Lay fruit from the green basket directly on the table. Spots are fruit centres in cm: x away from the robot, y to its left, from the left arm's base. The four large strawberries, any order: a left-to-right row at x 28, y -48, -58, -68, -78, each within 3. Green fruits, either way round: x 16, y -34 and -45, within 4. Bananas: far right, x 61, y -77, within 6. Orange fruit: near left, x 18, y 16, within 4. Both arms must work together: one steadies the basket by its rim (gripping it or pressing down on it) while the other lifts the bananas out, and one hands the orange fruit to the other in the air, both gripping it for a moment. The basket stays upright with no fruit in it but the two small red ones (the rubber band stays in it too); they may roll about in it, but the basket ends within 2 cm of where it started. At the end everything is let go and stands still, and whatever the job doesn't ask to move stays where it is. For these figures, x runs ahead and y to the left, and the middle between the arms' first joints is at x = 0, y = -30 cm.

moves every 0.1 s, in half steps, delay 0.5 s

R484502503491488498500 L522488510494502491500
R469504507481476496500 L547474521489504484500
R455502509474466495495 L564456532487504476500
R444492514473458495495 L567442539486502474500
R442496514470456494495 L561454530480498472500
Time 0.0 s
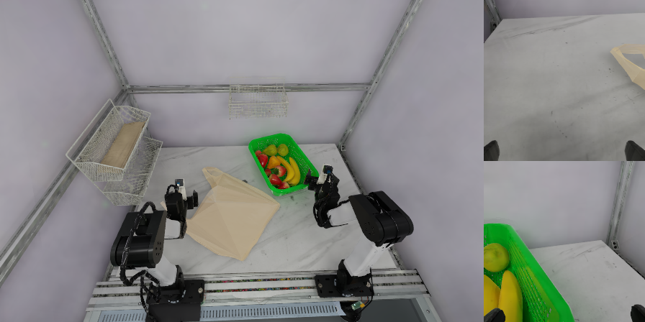C549 R595681395520507598598499480093 L434700377483540590598509514093

R441508510466454493500 L562470522474496473500
R440514506464454493495 L563474520474496471500
R440512506464454493500 L563470520474496473500
R440508504466454495500 L564476523474496471500
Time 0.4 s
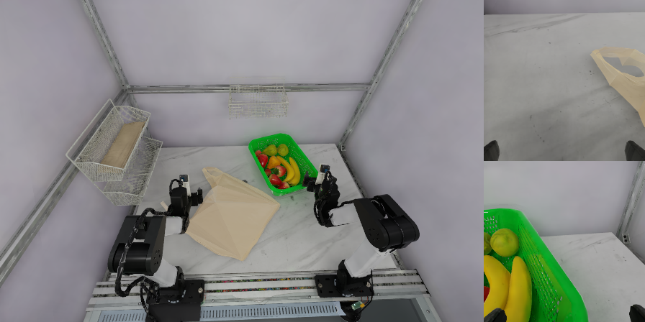C549 R590682395509517598600495492088 L444694382491545589600502509093

R439504500466454495500 L570486524473498469500
R440506498466454495495 L576504523469500468495
R442508498466454495495 L578508523469502468495
R444514495464454495495 L581504526471502467491
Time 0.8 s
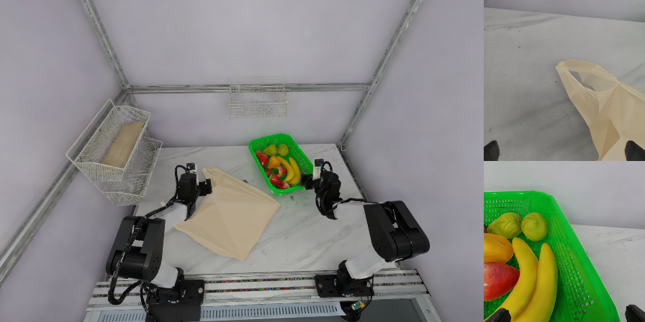C549 R583683398493531595599493510084 L454689386499554584599491507093

R443526493460452494500 L581500526473502467491
R445532489458452494500 L583498526475502466491
R446530487458452494500 L583498526475502466492
R445528483460454494495 L585498525475504466491
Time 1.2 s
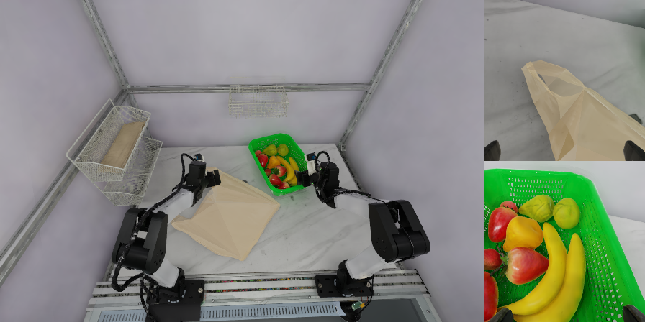C549 R575682400475545586595493531080 L465686392508562578597478508090

R445524481460454494495 L585498527475504466493
R445524479458452496494 L587496527473504467492
R442524475456452497500 L587496525473504467494
R439526470456450497495 L587494525473504467492
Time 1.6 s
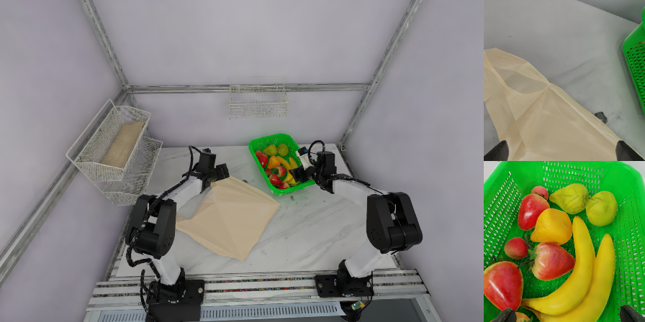C549 R568684402461559571586496551076 L478687397519569569593464510078

R437526462454450497500 L586496521473504467494
R452520457463462499500 L582496520473504469492
R470516453472476502500 L572498514476504472495
R484510452478486504500 L561496510479504476500
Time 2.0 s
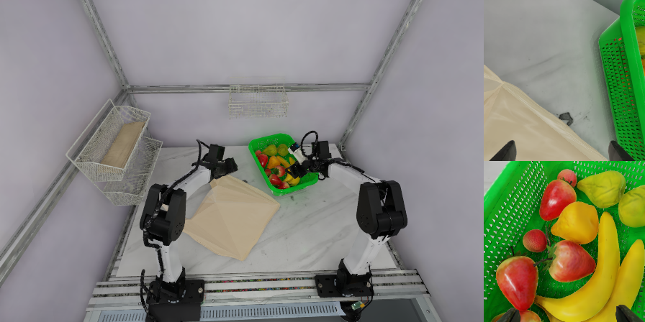C549 R561686406451572550573502568069 L492687404533573560586450513065

R487502466485490505500 L541496502482502483500
R485498475489492506500 L535494501485502487495
R486496480491492506500 L533494501487502488495
R487496486495494505500 L533494503489502488500
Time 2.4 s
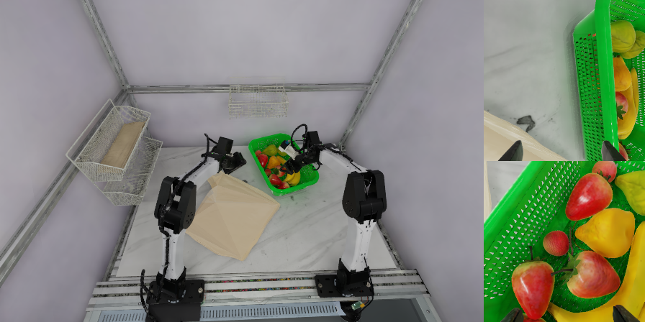C549 R555688406447579530561510579066 L505687410545573552577439517056

R490498492497496505500 L531496502490502490500
R492504493 L529498500490502490500
R497504496 L527494503492502491500
R500504498 L527494503492502491500
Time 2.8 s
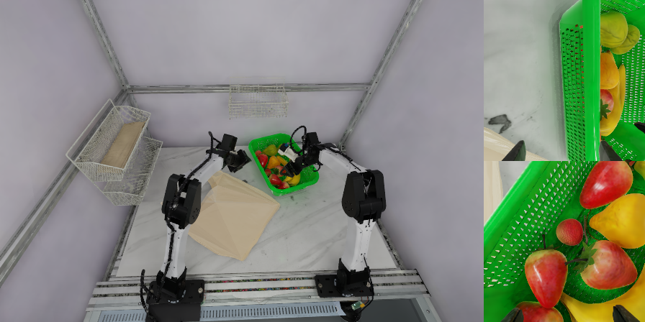C549 R554689403446580525559514580066 L510687411551572547573435521051

R502506500 L525494503492502491500
R502506500 L520494500494502493500
R502506500 L514496497495502495500
R502504500 L511496496
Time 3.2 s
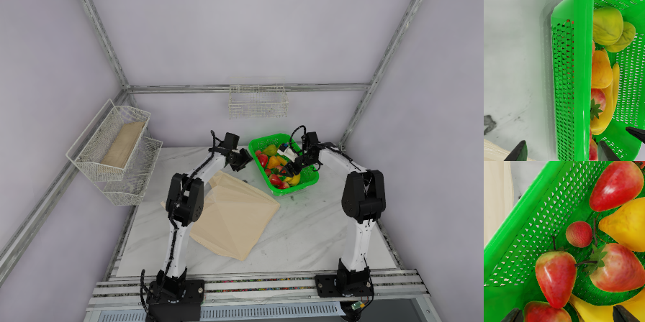C549 R553688402444579523557516581066 L513687412554572544570433523051

R502504500 L510496498
R502504500 L510496498
R502504500 L510496498
R502504500 L508496498
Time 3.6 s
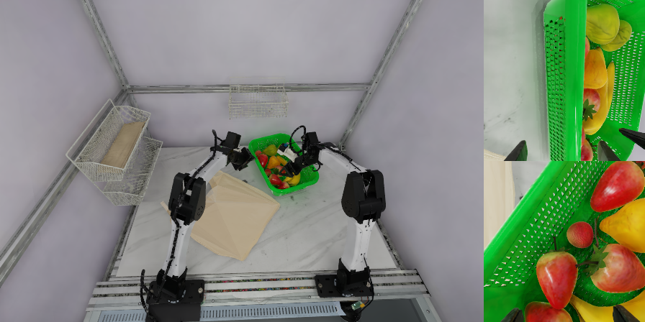C549 R553688402444579523557516581066 L515687413556571543569431524051

L505498497
hold
hold
hold
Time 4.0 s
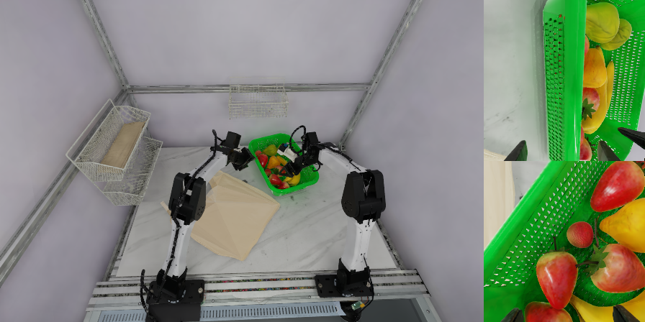C549 R553688402444579523557516581066 L516687413557571542568431524051

hold
R487522499502492500500 L518512508
R473544495502484502500 L536522517502502500500
R464566495502482502500 L543532522
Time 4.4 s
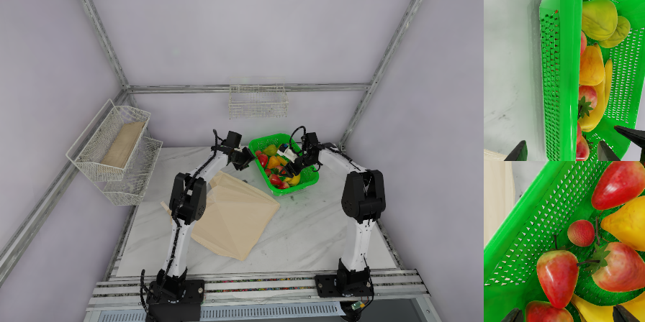C549 R553689401444579523557517581066 L517686412557571541568431524051

R458572496503482504500 L539536522
R464558501505488503500 L525526521
R471540508509492504500 L515514525506496499500
R478522511509496504500 L509504523506496499500
R482516510507496505500 L507498523508496500500
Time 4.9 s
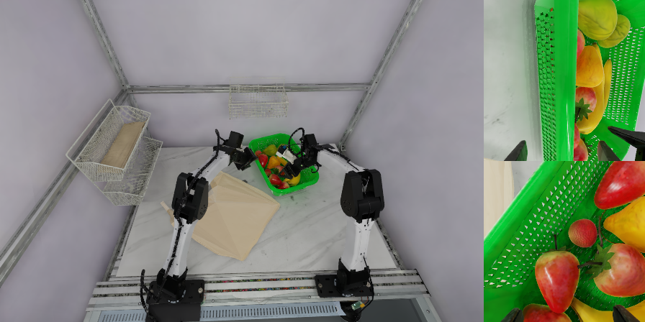C549 R551695401443580520553517583066 L521690414558571540568431524051

R486510509505498503500 L506496519508496500500
R487508505 L503494516508496500500
R490504500 L501494514506496501500
R492500500 L499494515506496501500
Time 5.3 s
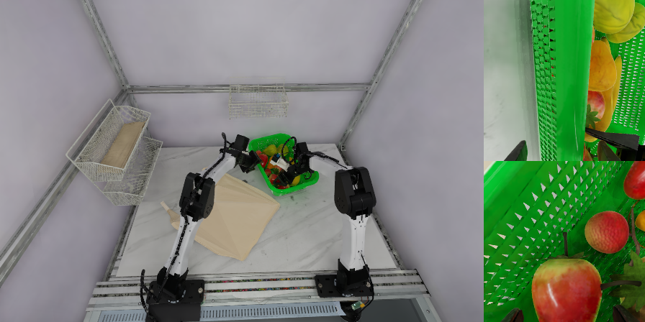C549 R547705400442580517549517585066 L525695415559572538568431525051

R494500499 L497494513506496501500
R496500499 L496496511506496501500
R496500499500498502495 L496496511506498501495
R496500499500498502495 L497498507504498501495
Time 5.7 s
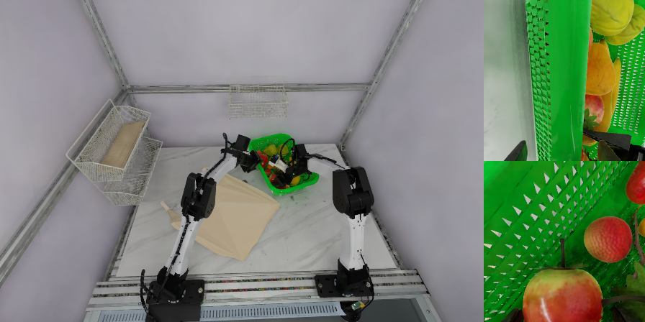C549 R545707401442579519549515586066 L526695416559571538568431524051

R496500499498500502491 L496500503502498502491
R498500498498500500491 L498502500500500502491
R498500498500500500491 L498502498500500500491
R500500500500500500491 L499502496498500500491
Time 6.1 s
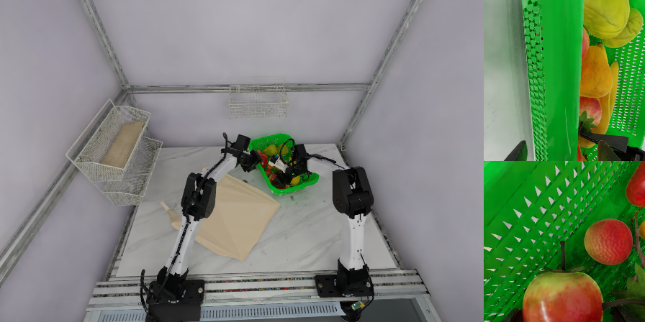C549 R545707401442579519549515586065 L526695417559570540568430524050

R500498500500500500491 L499502496498500500491
R500498500500500500491 L499502496498500500491
R500498500500500500491 L499502496498500500491
R500498500500500500495 L499502496498500500491
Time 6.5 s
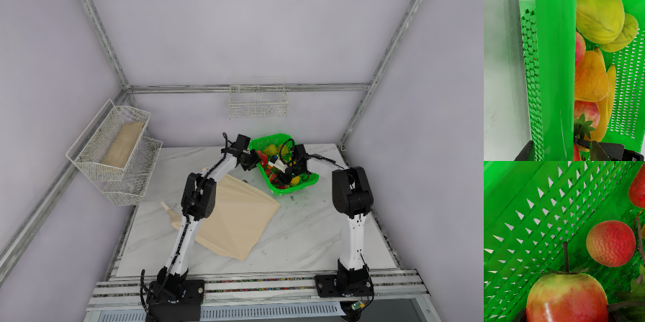C549 R545707401441579519548515586053 L526694418558570542568430523037

R500500500500500500495 L499502496498500500491
R500498500500500500495 L500500498500502500491
R500498500500500500506 L502498498500502500492
L502498498500502500495
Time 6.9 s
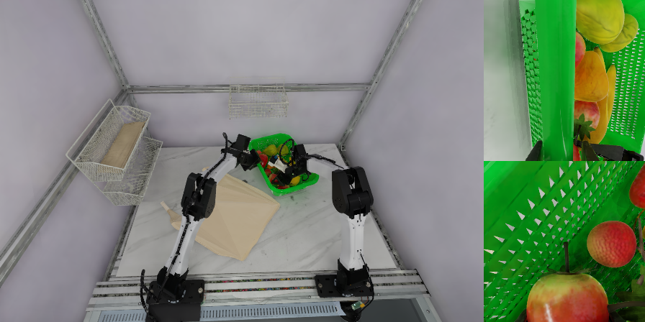C549 R545707401441579519548515586050 L526694418558570542568430523024

L502498498500502500495
R503480504 L500498498500502500506
R503460505
R506430511
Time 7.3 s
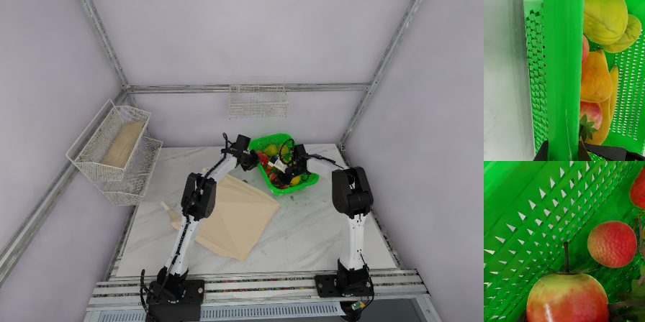C549 R545707401441579519548515586050 L526695418557570542568431524018

R509404514
R511398514
R515406503
R517416494
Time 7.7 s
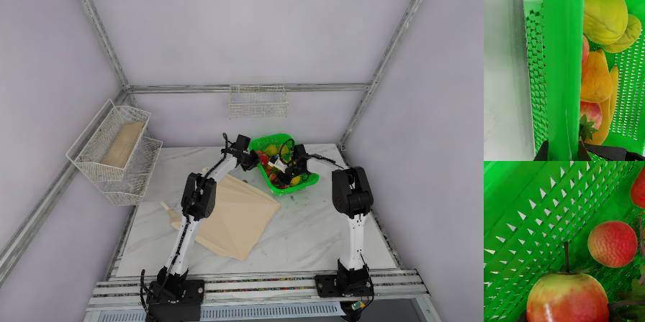C549 R545706401441579518548516586050 L526695418557570542568431524018

R521424492
R522428496
R520428498
R516432501506500501500
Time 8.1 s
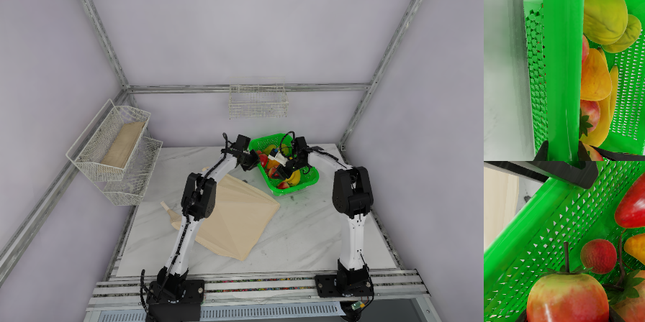C549 R544695404441579518548516586050 L526695418557570542568431524018

R515434501509500502500
R515434501509500502500
R516438501509500502500
R515434503511500502500
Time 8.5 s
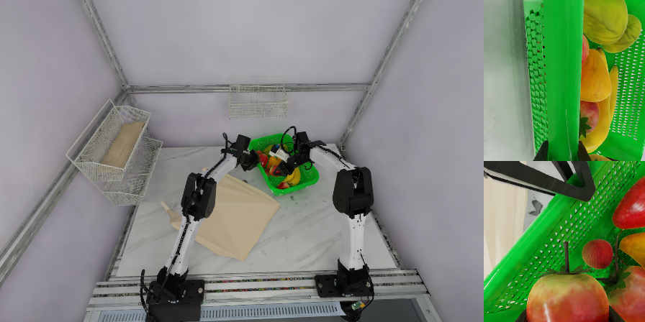C549 R545691403442580515548519586050 L526695418557570542568431524018

R513436503511500502500
R513442503511500502500
R513448501511500502500
R513452503511500502500
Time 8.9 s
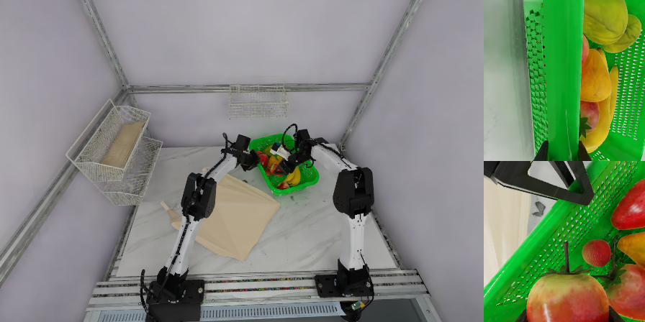C549 R546688402442580514548520585050 L526695418558570542568430523018

R511452504511500502500
R511452504511500502500
R509454504511500502500
R505466503509500502500
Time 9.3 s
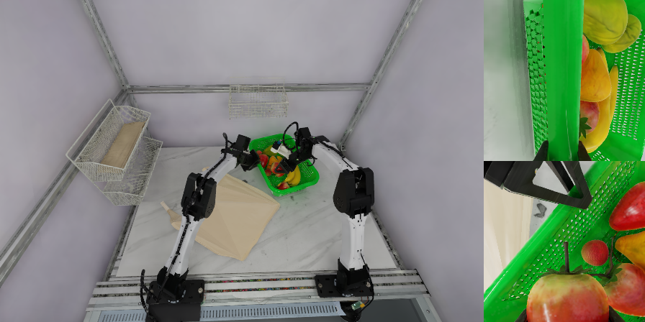C549 R546686402442580514548520585050 L526695418558570541568430523018

R500486502
R500504500
R500512500
R500510500
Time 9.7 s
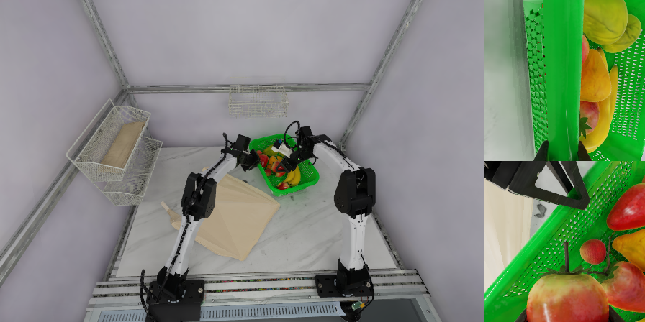C549 R547682403441579517548517586050 L526695418558570541568430523018

R500510500
R500510500
R500510500
R500510500
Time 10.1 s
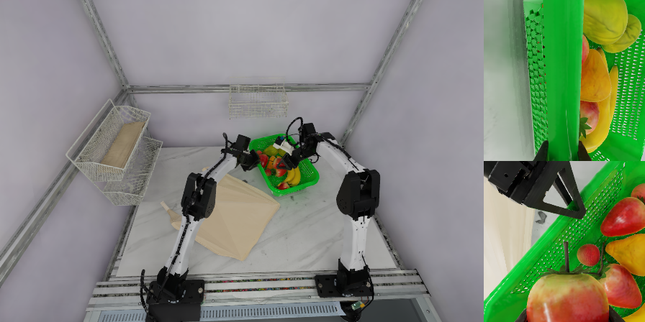C549 R547678403441578519548515587050 L526695417558570541568431523018

R500510500
R500510500
R500510500
R524500489502508500500
R548490476506516501500
R571474467510524500500
R579440476523528501500
R576430484531530502500
R576446484529530500500
R580468483524532497500
R583480485522532497500
R584484483522532496500
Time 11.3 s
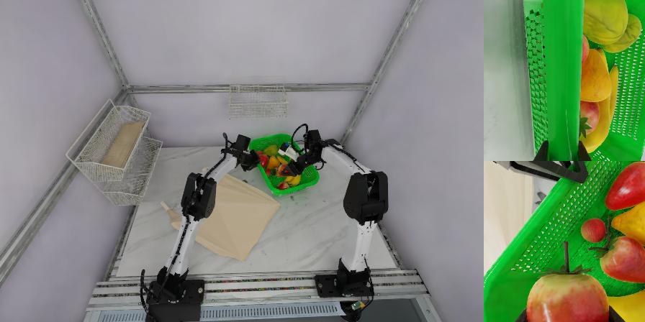C549 R556681396442579522555518582050 L526695417558570541568431523018

R584480483522532497500
R585476484524532497500
R587478484524532497500
R584480483522532496500
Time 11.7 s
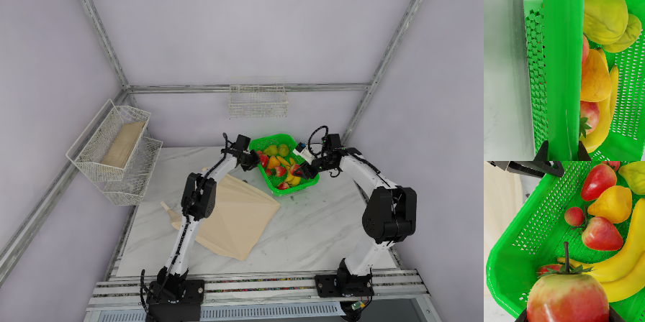C549 R569676389445575537565511575050 L526695417558570541568431523018

R584482481522532496500
R583488479522530496500
R585496478522532496500
R581506479522530497500
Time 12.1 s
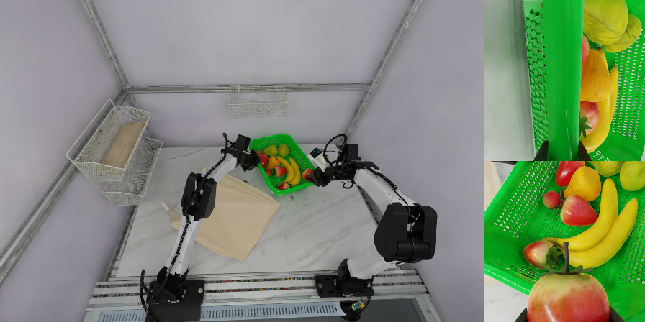C549 R580676384450572548575508566050 L526695417558570541568431523018

R576512482522528497500
R572516483522528497500
R569516486524526499500
R569516488526526499500
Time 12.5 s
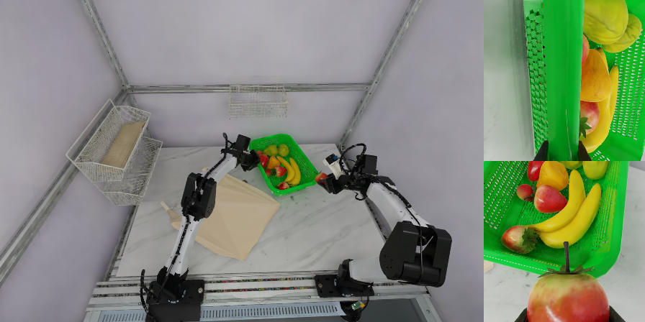C549 R595676377460568561585502552050 L526695417558570541568431523018

R571516489526526497500
R571514489528526496500
R571512489528526496500
R573512489527526494500
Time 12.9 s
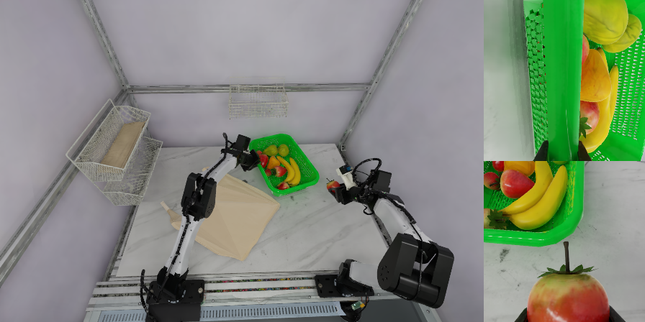C549 R607683370471565570592500538050 L526695417558570541568431523018

R573510489527526494500
R573512489527524492500
R575518487525524495500
R569522490523522493500
